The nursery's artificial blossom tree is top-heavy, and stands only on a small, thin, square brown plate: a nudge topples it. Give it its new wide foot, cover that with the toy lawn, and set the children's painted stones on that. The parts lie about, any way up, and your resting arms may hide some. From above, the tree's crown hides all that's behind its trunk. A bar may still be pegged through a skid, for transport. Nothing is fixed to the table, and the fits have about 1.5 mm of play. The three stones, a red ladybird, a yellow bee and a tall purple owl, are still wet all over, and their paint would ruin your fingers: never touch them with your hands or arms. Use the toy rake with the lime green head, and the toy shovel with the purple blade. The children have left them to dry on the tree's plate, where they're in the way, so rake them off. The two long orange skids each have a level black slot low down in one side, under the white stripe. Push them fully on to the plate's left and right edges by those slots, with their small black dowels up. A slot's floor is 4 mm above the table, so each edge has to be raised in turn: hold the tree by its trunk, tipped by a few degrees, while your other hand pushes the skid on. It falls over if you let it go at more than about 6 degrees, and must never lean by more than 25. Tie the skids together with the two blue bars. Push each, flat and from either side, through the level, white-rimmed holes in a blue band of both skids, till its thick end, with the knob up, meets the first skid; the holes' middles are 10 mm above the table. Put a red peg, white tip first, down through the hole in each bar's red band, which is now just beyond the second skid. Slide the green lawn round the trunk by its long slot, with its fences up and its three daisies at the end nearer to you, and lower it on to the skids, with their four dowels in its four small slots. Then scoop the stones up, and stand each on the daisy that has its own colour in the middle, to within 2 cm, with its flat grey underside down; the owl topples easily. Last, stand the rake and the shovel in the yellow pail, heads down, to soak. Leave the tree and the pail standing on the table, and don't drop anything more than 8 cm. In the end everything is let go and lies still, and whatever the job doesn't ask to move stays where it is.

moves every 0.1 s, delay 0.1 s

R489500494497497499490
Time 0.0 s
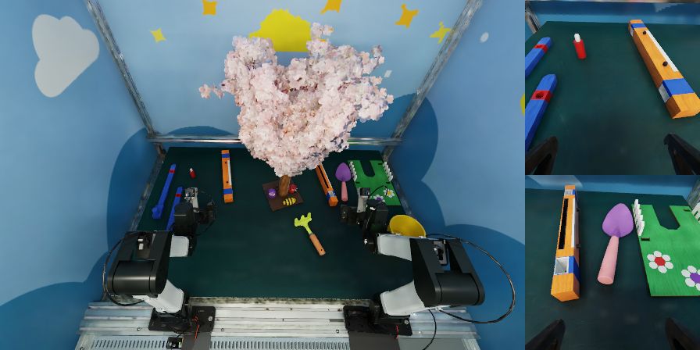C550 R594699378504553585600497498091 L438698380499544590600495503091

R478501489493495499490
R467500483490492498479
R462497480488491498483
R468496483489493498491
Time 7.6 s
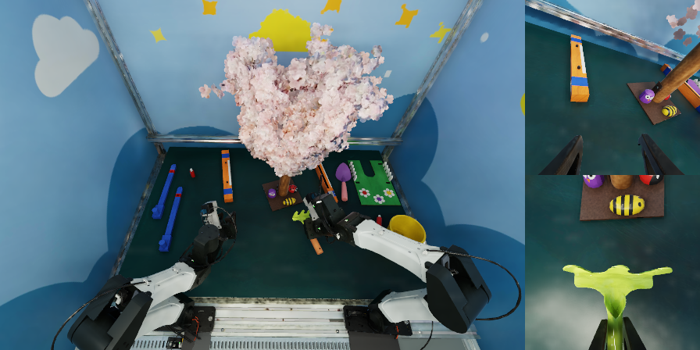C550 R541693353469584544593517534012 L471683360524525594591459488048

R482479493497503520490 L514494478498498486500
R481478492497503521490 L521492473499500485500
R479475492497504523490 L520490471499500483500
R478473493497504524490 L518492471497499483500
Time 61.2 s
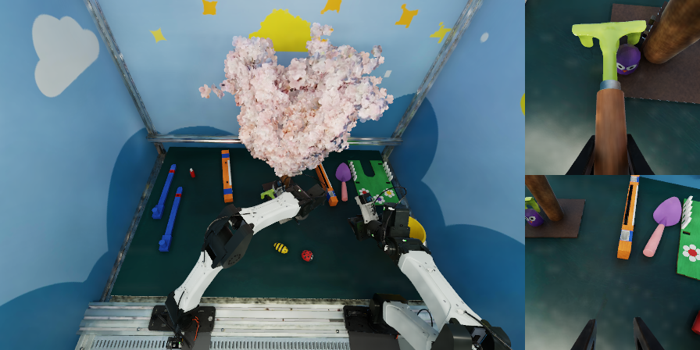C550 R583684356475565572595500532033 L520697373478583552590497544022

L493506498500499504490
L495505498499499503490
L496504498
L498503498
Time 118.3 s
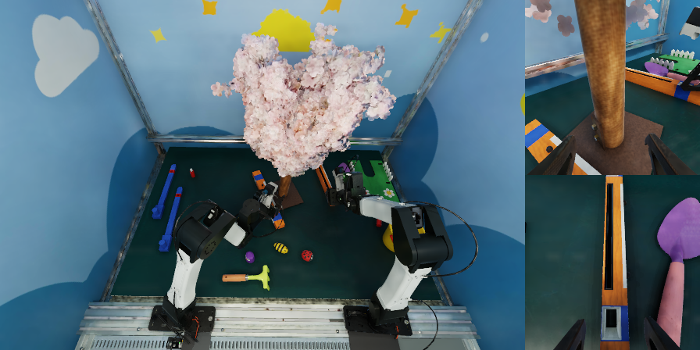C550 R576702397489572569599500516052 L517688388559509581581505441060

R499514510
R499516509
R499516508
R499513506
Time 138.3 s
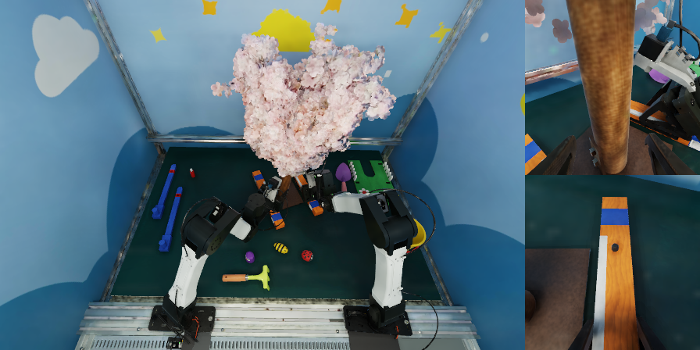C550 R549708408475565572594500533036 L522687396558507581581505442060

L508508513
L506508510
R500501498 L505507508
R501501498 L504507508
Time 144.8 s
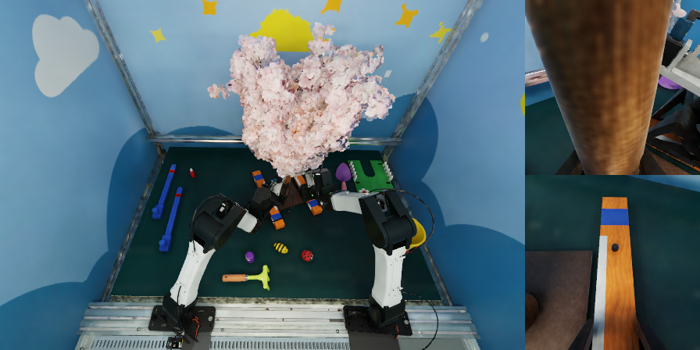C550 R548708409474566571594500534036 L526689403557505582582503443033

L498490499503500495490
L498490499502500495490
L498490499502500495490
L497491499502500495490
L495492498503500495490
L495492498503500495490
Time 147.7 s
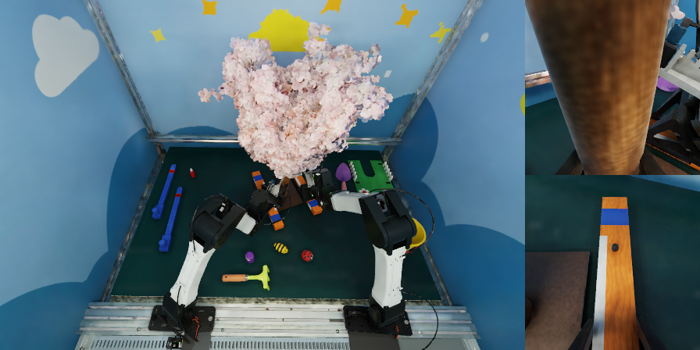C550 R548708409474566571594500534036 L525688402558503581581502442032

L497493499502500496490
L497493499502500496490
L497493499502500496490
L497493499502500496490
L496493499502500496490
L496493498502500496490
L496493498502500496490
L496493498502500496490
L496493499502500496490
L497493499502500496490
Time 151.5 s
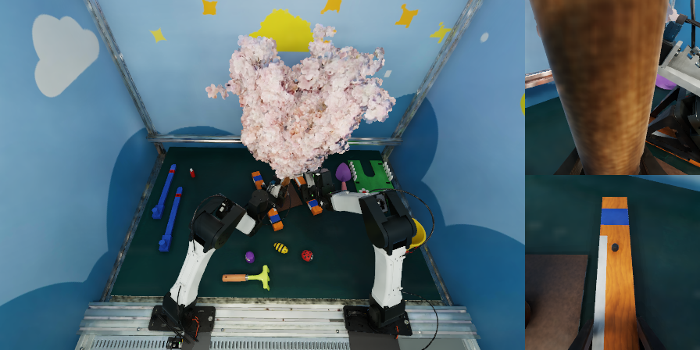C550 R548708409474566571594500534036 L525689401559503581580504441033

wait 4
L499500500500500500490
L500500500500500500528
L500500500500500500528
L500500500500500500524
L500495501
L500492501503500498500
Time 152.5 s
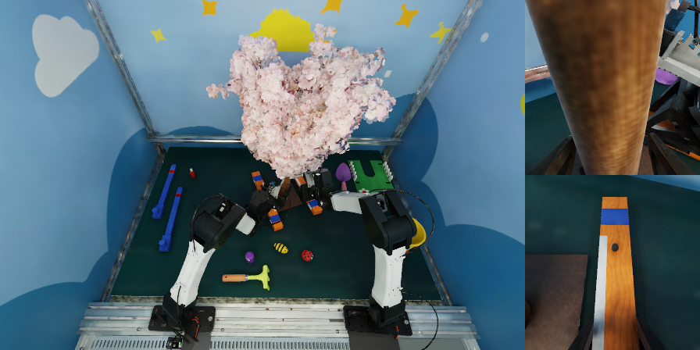C550 R548708409474566571594500534036 L525691401559506580580504441060

L500492501503500498500
L494492492502500498500
L488493483
L483493477
L484481478504500497500
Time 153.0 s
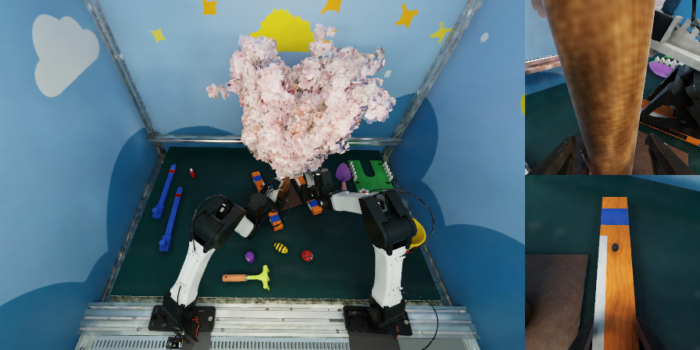C550 R548708409474566571594500534036 L522696397559510580580504440060

L488468484507500495500
L492465490508500494500
L493470492507500495500
L493475492506500496500
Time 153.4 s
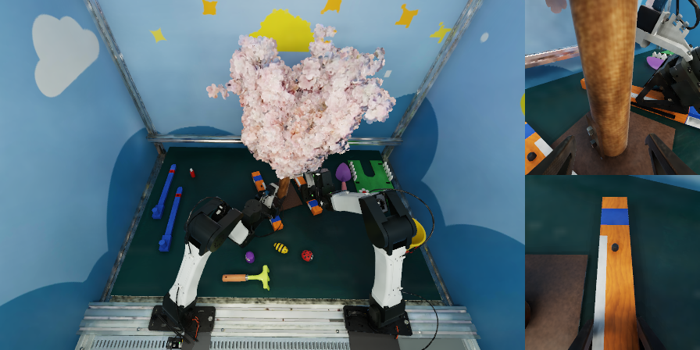C550 R548708409474566571594500534036 L518695392559509580580504441060

L493477492505500496500
L495476493505500496500
L495476494505500496500
L495476494505500496500
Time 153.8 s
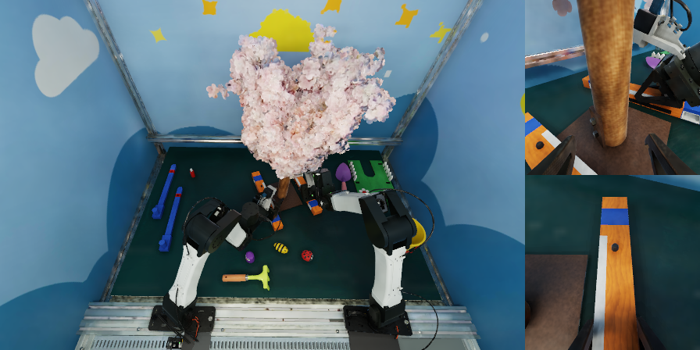C550 R548708409474566571594500534036 L516694389559509580580504441060

L495478494505500497500
L497478496505500497500
L498478499505500497500
L499479500505500497500
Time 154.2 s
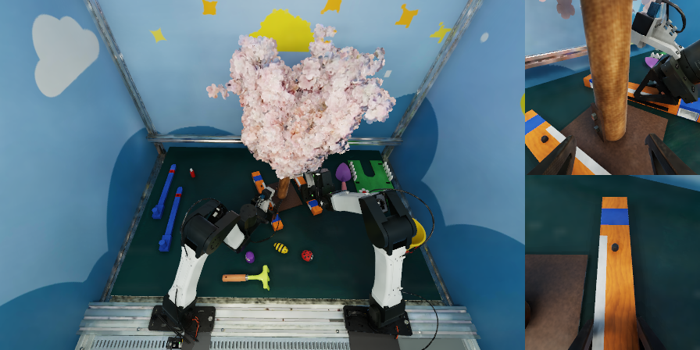C550 R548708409474566571594500534036 L515694387559508580580504441060

L500479500505500497500
L500480500505500497500
L499480500504500497500
L500483500504500497500
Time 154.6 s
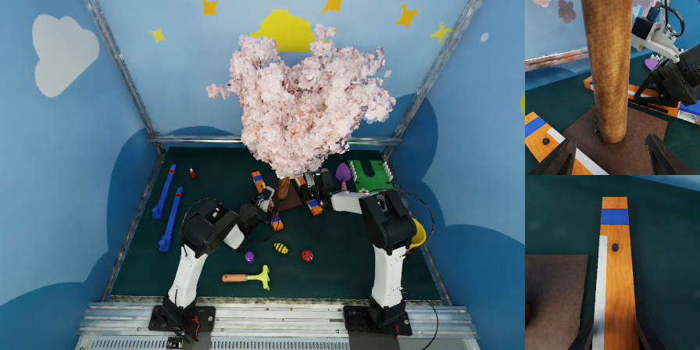C550 R548708409474566571594500534036 L515692387559507580580504441060

L500489500503500498500
L500497500
hold
L500503500
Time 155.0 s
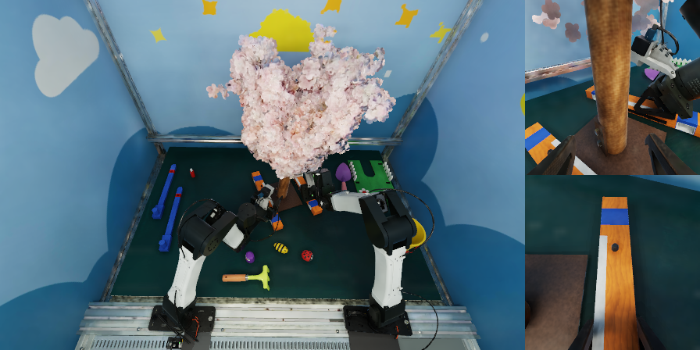C550 R548708409474566571594500534036 L515688387559502581581504441060

L500503500
L500503500
L500503500
L500503500
L500503500
L500502501
L500502500
L500503500
L500502500
L500502500
L500502500
L500502500
L500502500
L500502500
R499500498 L509503511498500502500
R499500496 L516504519497500503500
R499500496 L517503520497500503500
R499500495501501501490 L517507519496500504500
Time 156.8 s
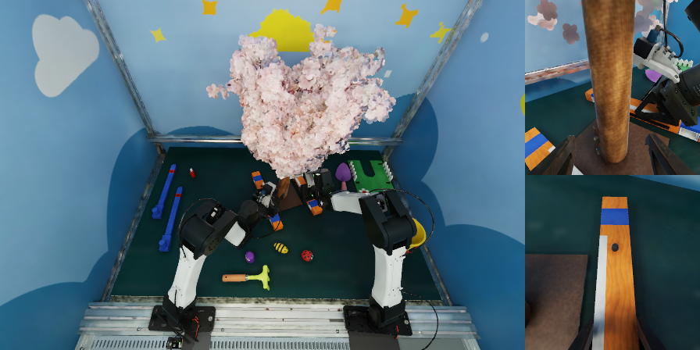C550 R548708408474566571594500534036 L517687391559502581581504441060

R498500494 L515511515495500505500
R498500494 L516511516496500505500
R497499496 L514510514496500504500
R497499496 L512509512497500503500
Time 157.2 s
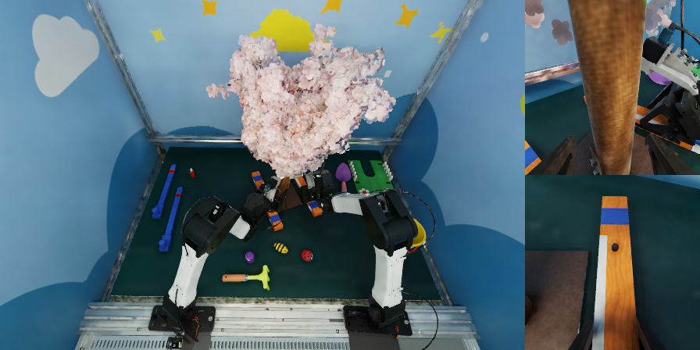C550 R548708407475565571594500534036 L521687396559506581580504441060

R497499496 L510508510498500503500
R496499496 L509507509
R496499496 L509505508
R496499496 L509504508
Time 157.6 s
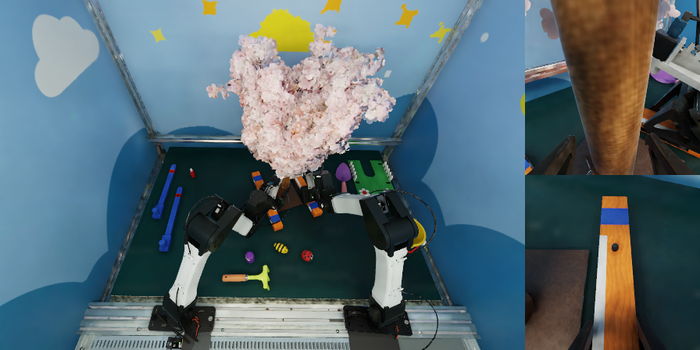C550 R548708407475565571594500533036 L523689399559508580580504441060

R496499496502501500490 L509503509
R496499496 L507502507
R496499497 L506502504
R496500498 L505502502
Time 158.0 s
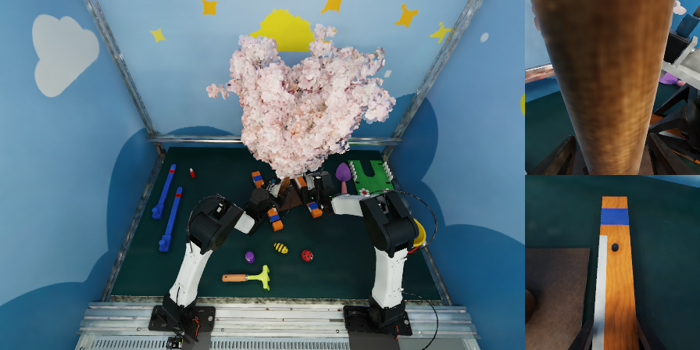C550 R548708406476565572595500533036 L525689401559508580580504441060

R497500498 L504502501
R496500498 L504502502500500501460
R497500499 L504501501501500501460
R497500499 L503501502501499501460
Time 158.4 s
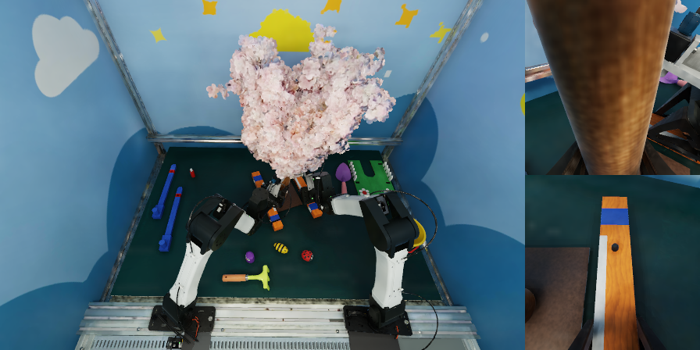C550 R548708405476565572595499532036 L525690401559509580580504441038

R497500499 L502501502500499501467
R497500499 L502501501500499501468
R497500500 L502501501500499501468
R497500500 L501501501500499501468
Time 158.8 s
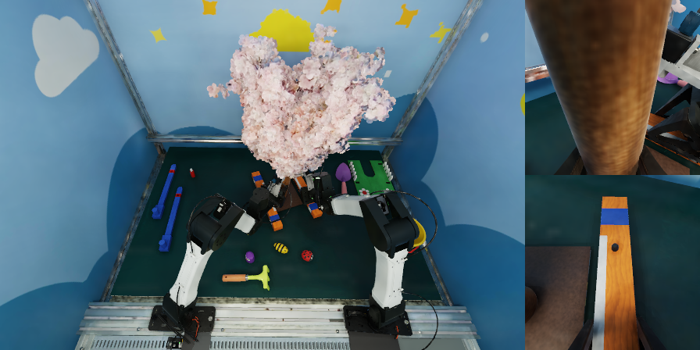C550 R548708405476565572595499532036 L525690401559509580580504441033

R497500500
R497500500
R497500500
R497500500
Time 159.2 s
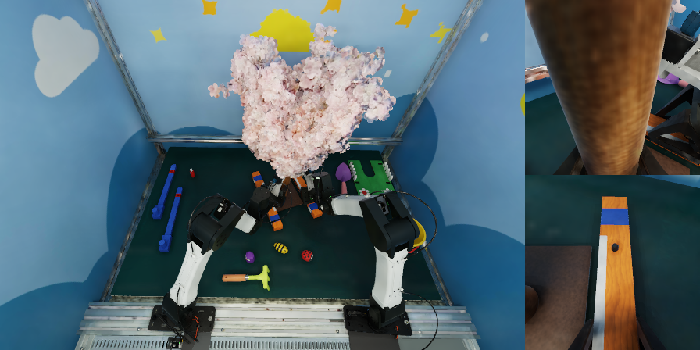C550 R548708405476565572595499532036 L525690402558509581581504441034

R497500500
R497500500
R497500500
R497500500
R497500500 L500493500502500499490
R497500500 L499485501504500497490
R497500500 L499478501506500495490
R497500500 L499470502508500493490
R497500500 L499463503510499492490
R497500500 L498455503512499490490
R497500500 L498448504514499488490
R497500500 L498441504516499487490
R497500500 L497439504516499486490
R497500500 L497438503517499485490
R497500500 L496436503517499484490
R497500500 L495435502518499483490
R497500500 L495433502518499482490
R497500500 L494432502519499482490
R497500500 L494430501519499481490
R497500500 L493429501520500480490
R497500500 L494429501520500480490
R497500500 L494429500520500480490
R497500500 L496429499520500480490
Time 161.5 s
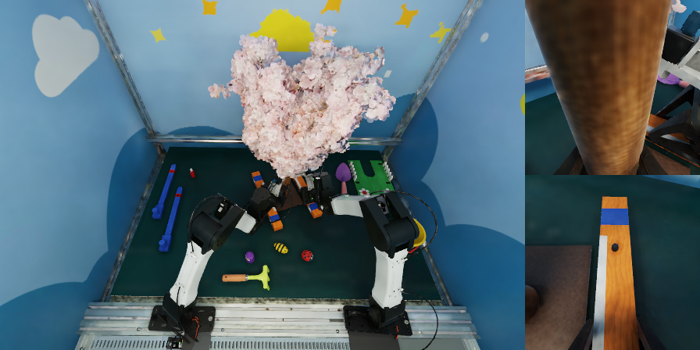C550 R548708405476565572595499532036 L525690402558508581581504442034

R497500500 L495429499519500481490
R497500500 L495429499519500481490
R497500500 L496430499519500481490
R497500500 L497430498519501481490
R497500500 L497431498519501481490
R497500500 L497432498519501481490
R497500500 L497432498519501482490
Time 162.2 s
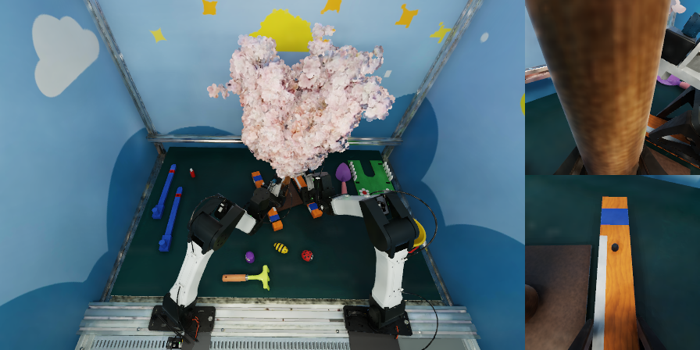C550 R548708405476565572595499532036 L525689402558508581581503442034

R497500500 L498434497519501483490
R497500500 L499436497519501485490
R497500500 L500439496519501488490
R497500500 L500443495519501490490
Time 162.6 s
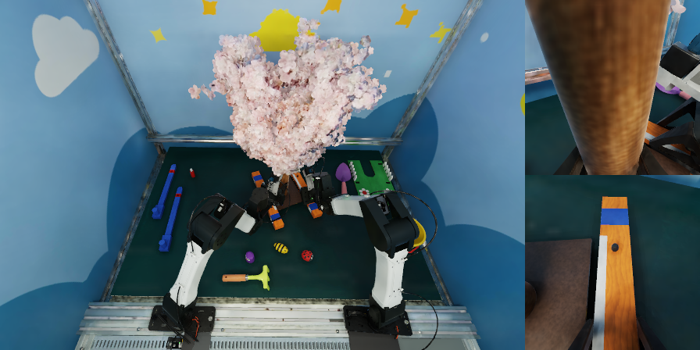C550 R548708405476565572595499532036 L524687403557504582582497443034

R496500500 L502445495519501492490
R496500500 L502446495519501492490
R496500500 L502447496518501492490
R496500500 L501448496518501491490
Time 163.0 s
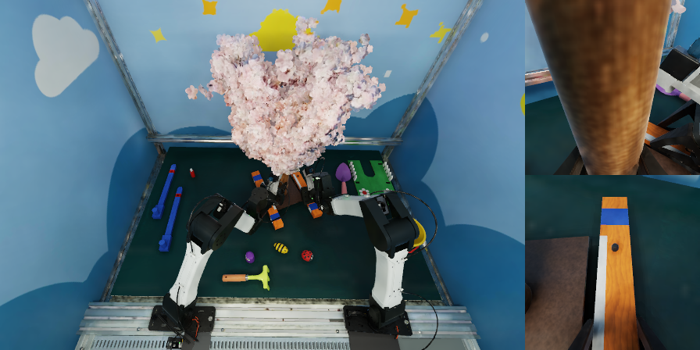C550 R548708405477565572595499531036 L524686403557504582582498443034

R496500500 L501449497517501490490
R496500499 L500451497516501489490
R496500500 L500453497515501488490
R495500499 L499455498515500487490
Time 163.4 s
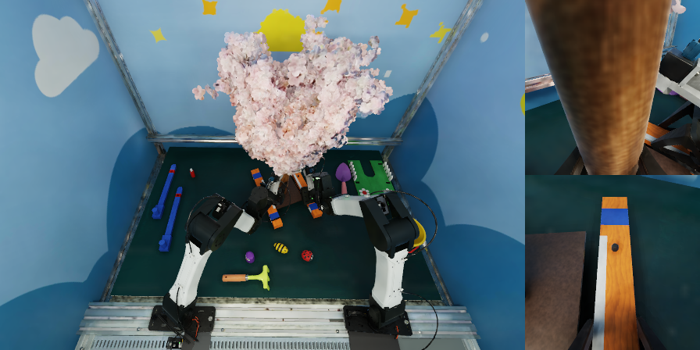C550 R549708405477565573595499531036 L524685402557503582582502443033

R495500500 L499456498514500487490
R495500500 L499456498514500487490
R495500500 L499458499514500487490
R495500500 L499460498514500487490
R495500500 L498461499515500487490
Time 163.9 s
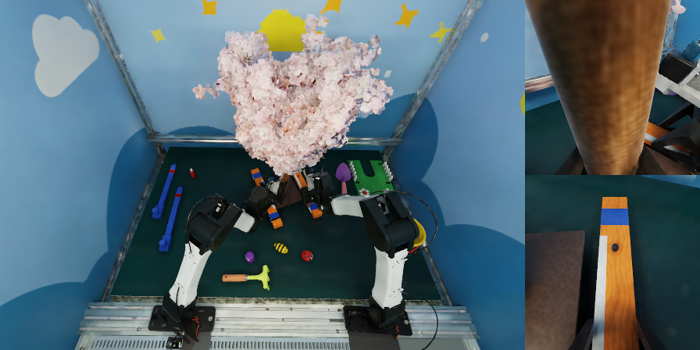C550 R549708405478565573595499530036 L524685402557504582582502443033

R495500500 L498462498515500487490
R495500500 L499464498515500488490
R495500500 L499466498515500488490
R495500500 L499467498516500488490
R495500500 L499469498516500488490
R496500500 L499469498516500488490
R495500500 L499468498516500488490
R496500500 L499468498516500488490
R496500500 L499468498516500488490
R496500500 L499468498516500488490
R496500500 L499468498516500488490
R496500500 L499467498516500488490
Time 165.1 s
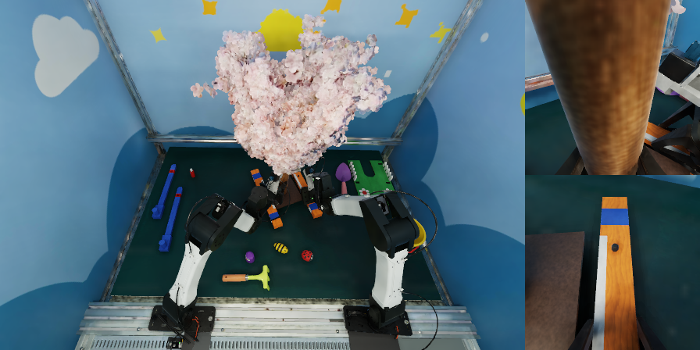C550 R549708405478565573595499530036 L524685403557503582582500443033

R496500500 L499465498516500489490
R496500500 L499463498516500490490
R495500500 L499461497517500492490
R495500500 L499460496517500492490
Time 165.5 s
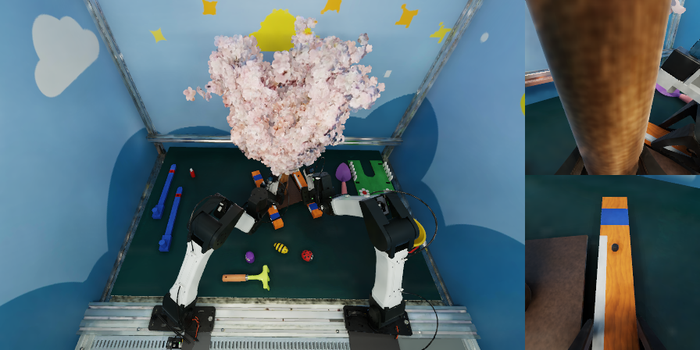C550 R549708405478565573595499530036 L524687403557503582582497443033

R495500500 L499460496517500492490
R495500500 L498460496517500492490
R495500500 L498460496517500492490
R495500500 L498460496516500491490
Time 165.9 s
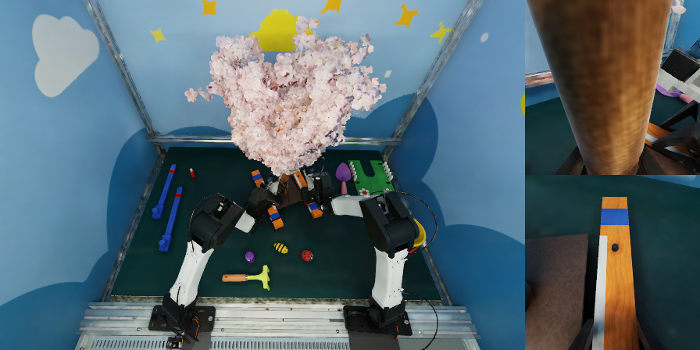C550 R549708405478565573595499530036 L524686403557502582582498443033

R496500500 L498461496516500491490
R495500500 L498461496515500490490
R495500500 L498462496514500490490
R495500500 L498462496513500489490
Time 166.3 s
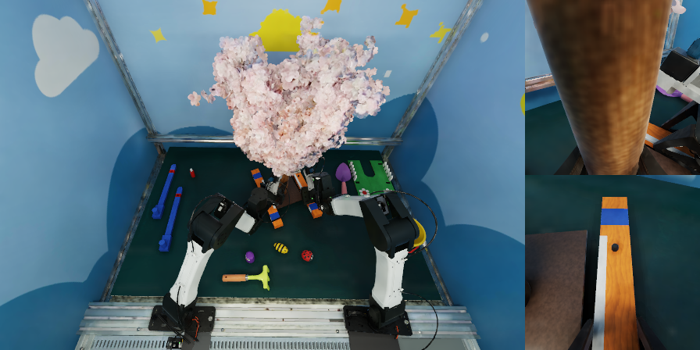C550 R549708405478565573595499530036 L524686403557501582582501443033

R496500500 L498463496513500489490
R496500500 L498463496513501489490
R496500502500497501490 L498465496513501489490
R495500503500497501490 L499466496512501490490
R495500505500496501490 L498468496511500490490
R495499507500496501490 L499470496511500490490
R495499509500495501490 L499472497510500491490
R495499510500495501490 L499474496510500491490
R495499511500494501490 L500475496509501491490
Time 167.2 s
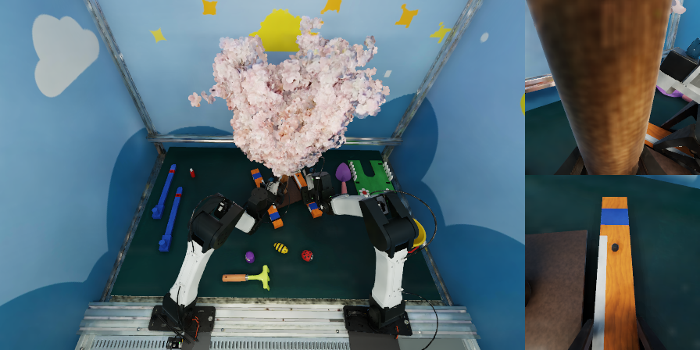C550 R548708406477565572595499531036 L524686403556501583583501444033

R496499511501495501490 L501477496509501492490
R497499510501495501490 L501479496509501492490
R498499509501496501490 L501480496508501493490
R498499508501496501490 L501481496508501493490
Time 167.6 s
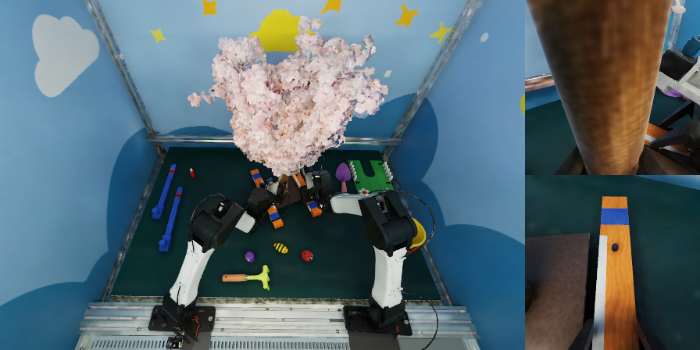C550 R548708407476565572594499533036 L523686404556501583583500444033

R499499508501497501490 L501483496508501494490
R499499508501497501490 L502484496507501494490
R499499508501497501490 L502486496507501495490
R500499506 L502485496507501495490
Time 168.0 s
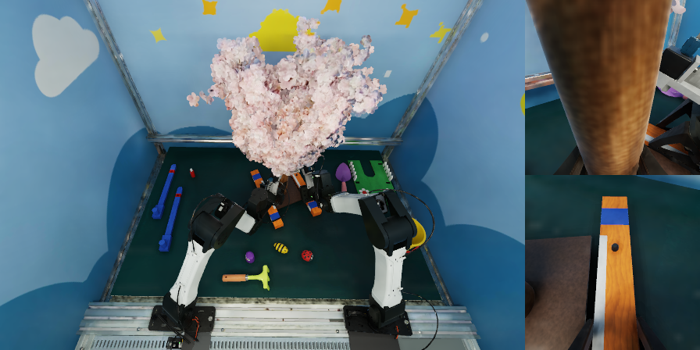C550 R547708408474565571594500534036 L523687404556501583583499444034

R501499505 L501485496507501495490
R501499504 L501484496507501495490
R501499504 L501484497508501495490
R502499503 L501484496508501495490
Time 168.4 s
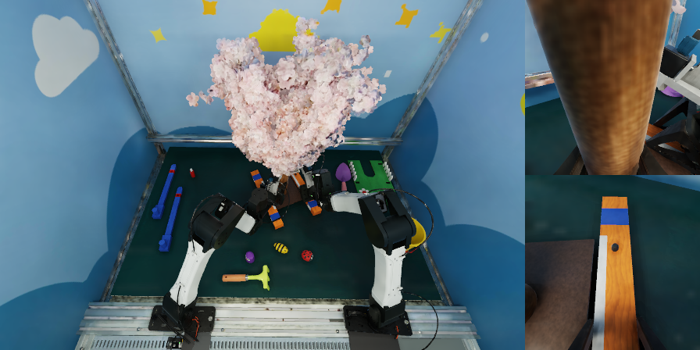C550 R547708408473565571593500536036 L524687403556501583583499444034

R501499502 L501484497508501495490
R501499502 L501484496508501495490
R501499502 L501483497508501495490
R501499502 L500482497508501495490
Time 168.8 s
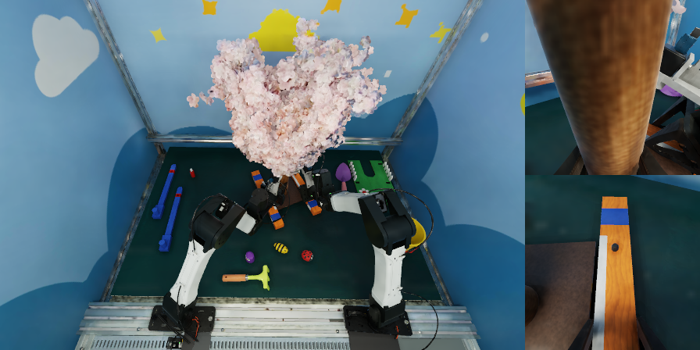C550 R547708408472565571593500536036 L524687403556501583583499444034

R501499502 L499482498508501495490
R501499502 L499481498508501495490
R501499502 L499481498508501495490
R501499502 L499480498507501495490
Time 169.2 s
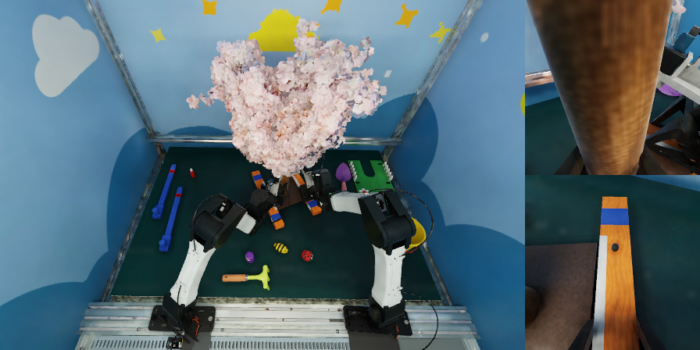C550 R547708408472565571593500536036 L524688403557501582583499444033

R501499502 L498480498507500495490
R501499502 L498480498508500495490
R500499501 L498480498507500495490
R498499500 L498480498507500495490
R498499499 L498480498507500495490
R496499498 L498480498507500495490
R495499497 L498480499507500495490
R494499496 L498480498507500495490
R493499496 L499481499507500496490
R491500495 L499482499507500496490
R491499494 L499483499506500497490
R491499494 L500484499506500497490
R490499494 L500486500505499498490
R490500494 L500486500505499498490
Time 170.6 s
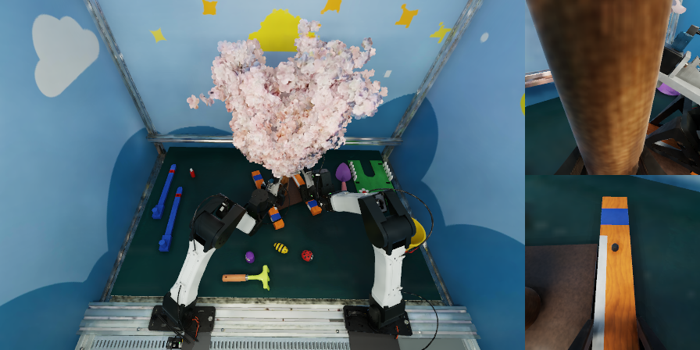C550 R547708408473565571593500536036 L524688403557501582582499443033

R489499494 L501487500505499499490
R489500493 L501488500504499499490
R489500493 L501489501504499500490
R488500493 L502490501503499500490
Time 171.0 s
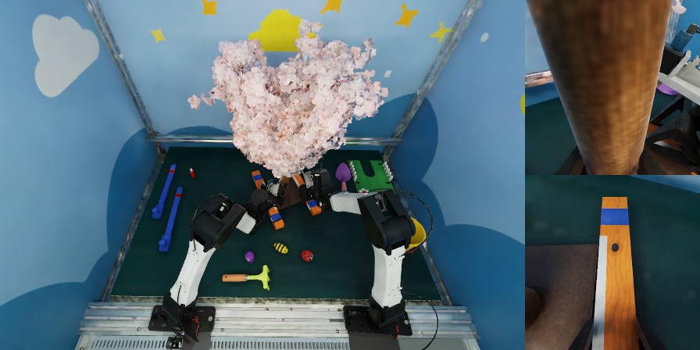C550 R546708408473565571593499536036 L524688403557501582582500443033

R488500493 L502491501503499500490
R489500493 L502491501
R490500493 L503492502502499501490
R490500493 L503493502
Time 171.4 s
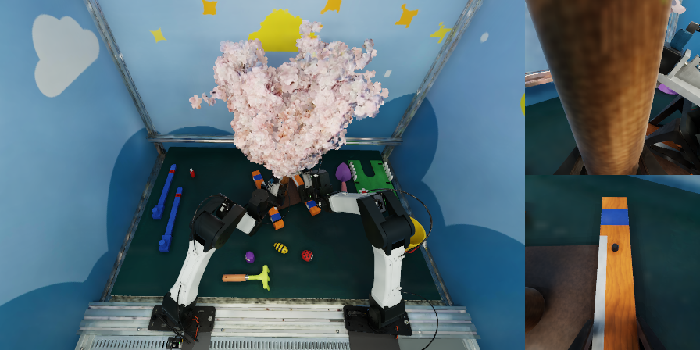C550 R545708408474565571593498536036 L524688403557502582582500443034

R489500493 L504494502501499502490
R488500493 L504496503
R488500492 L504496503501499503490
R488500492 L504497503500499503490
R488500492 L504497502500499503490
R487500492 L504497502
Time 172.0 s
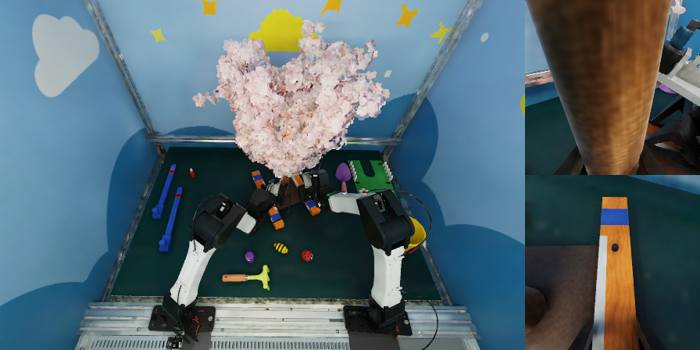C550 R545708408474565572593497536036 L525688403557502582582501443034

R487500492 L503496502
R487500492 L503496502
R487500492 L503496501
R488500492 L503496501
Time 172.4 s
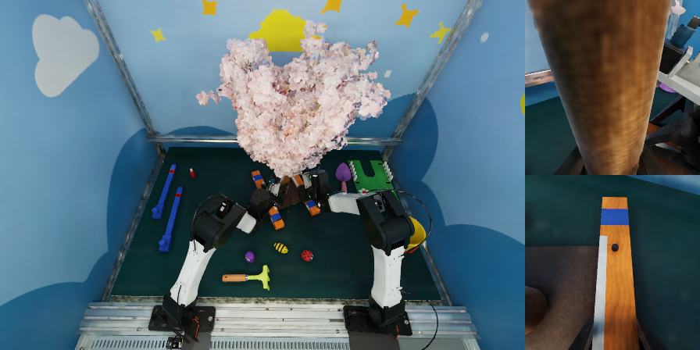C550 R545708408475565572593497536036 L525689403557503582582502443034

R488500492 L503496501
R488500492 L502495501
R490500493 L501495500
R490500493 L500495499
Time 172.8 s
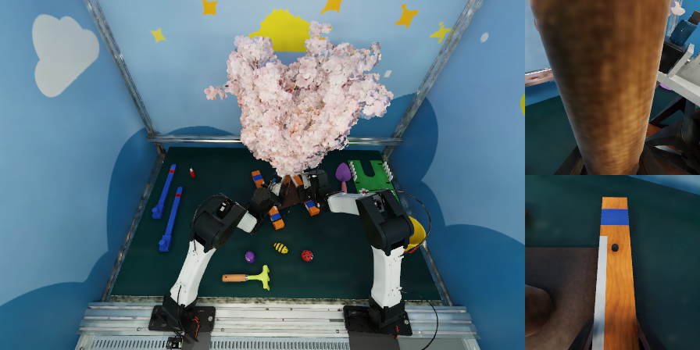C550 R544708408474565572593497536036 L526689404557505582582503443034

R490500493 L500495499
R490500493 L500495500
R490500493 L500495500
R490500493 L500495500
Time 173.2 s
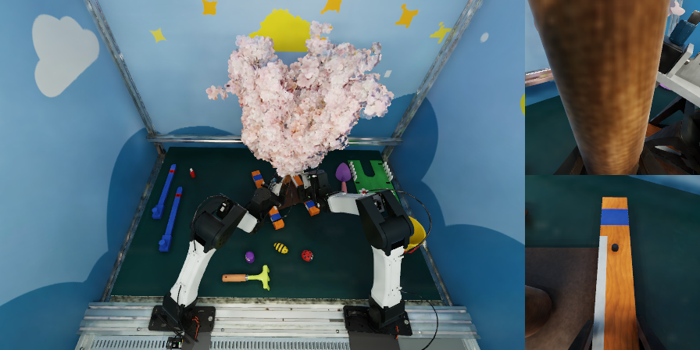C550 R544708408474565572593497536036 L526689404556505582582503443034

R490500493 L499496500
R490500493 L499496500
R490500493 L499496500
R490500493 L499495500502500498490
R489500492 L499496500502500498490
R487500491 L499496500502500497490
R486500491 L500495500503500497490
R485500490 L500495500503500496490
R483500489 L500495500503500496490
R482500489 L500495500503500496490
R482500489499500503490 L500495500503500496490
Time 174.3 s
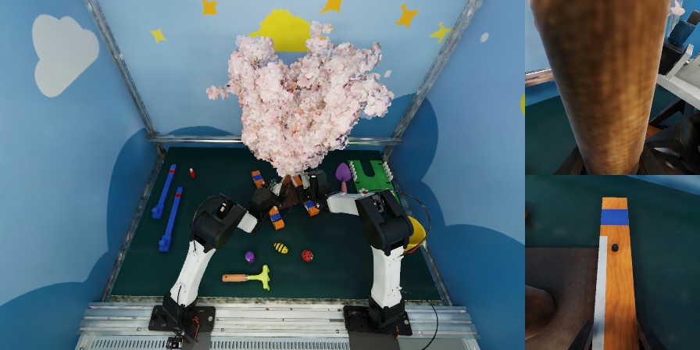C550 R543708408475565572593497536036 L526689404556505582582503444034

R484500489499500503490 L500495500503500496490
R487500490499501503490 L500495500503500496490
R488500490 L500495500503500496490
R490500491 L500494500503500496490
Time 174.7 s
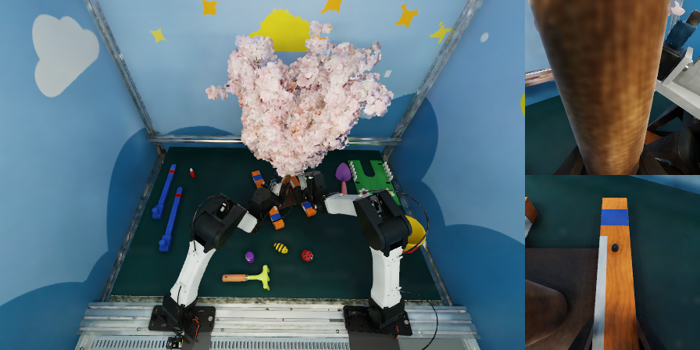C550 R541708407474564572593497537036 L526689404556505583583503444034

R490500491 L500494500503500496490
R490500491 L500494500503500497490
R490500491 L500494500503500497490
R490500491 L500494500504500497490
R490500491 L500494500504500497490
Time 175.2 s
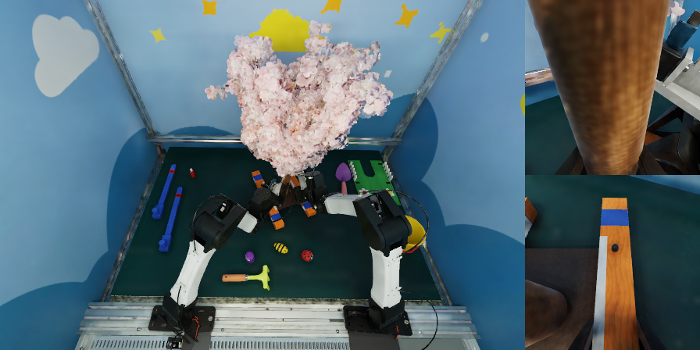C550 R541708407474564572593497536036 L526689404556505583583502444033

R491500491498501502490 L500493500504500497490
R490500491498500503490 L500493500503500497490
R490500491498500503490 L500494500503500497490
R490500491498500503490 L500494500503500497490
R490500491498500503490 L500494500503500497490
R490500491498500503490 L500493500503500497490
R493500493499500502490 L500495500502500498490
R495500495 L500497500
R497500497499500501490 L500498500501500499490
R499500499500500500490 L500500500500500500490
